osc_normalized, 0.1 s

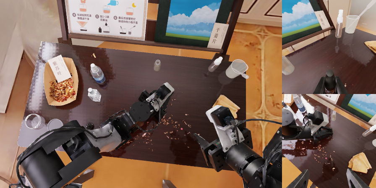R 248 -217 208, 53 43 -73, 62 -78 -1, 66. L 378 -121 40, 73 -62 -31, -65 -76 -1, 18. Camera 179 -53 760, 24 3 -97, 14 -99 0

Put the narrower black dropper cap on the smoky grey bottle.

[0.000, 0.000, 0.000, 0.000, 0.000, 0.000, -0.45, 0.000, 0.000, -0.004, 0.003, 0.003, -0.001, 0.76]
